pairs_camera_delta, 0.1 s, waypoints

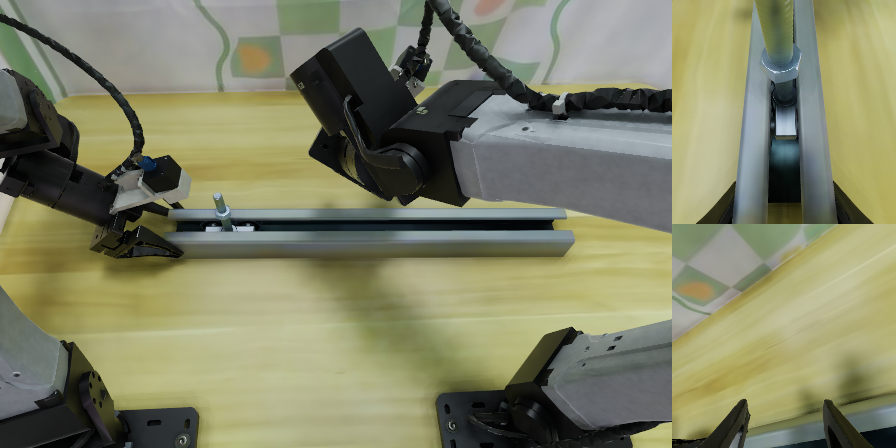R 19 -91 566, -13 -20 97, 86 47 21, 54. L -209 11 620, 69 39 61, 2 84 -55, 55. Camera 554, 2 -55 -84

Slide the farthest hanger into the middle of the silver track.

R: position x=+16 y=-3 z=+4 rotation rx=-2.1 ry=-3.3 rz=-3.9 grip=+8 | L: position x=+0 y=+0 z=+0 rotation rx=+0.2 ry=+0.3 rz=-0.7 grip=-42
